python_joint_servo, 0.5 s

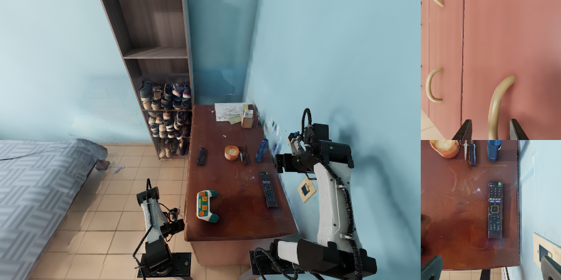R joints -14 77 98 -85 -7 -10, 270 -274 305, 45 1 -89, -3 -100 -2, 94. L joints 23 187 64 41 50 8, 255 200 -332, 38 -67 -63, 3 -68 73, 36. Camera -96 43 839, 70 -1 -72, -2 -100 0
right.servo_j([-0.238, 1.339, 1.702, -1.480, -0.115, -0.178])
right.gripper.move(0.094)
left.servo_j([0.409, 3.272, 1.124, 0.711, 0.878, 0.141])
left.gripper.move(0.036)

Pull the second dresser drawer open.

left.servo_j([0.359, 3.336, 1.146, 0.828, 0.888, 0.075])
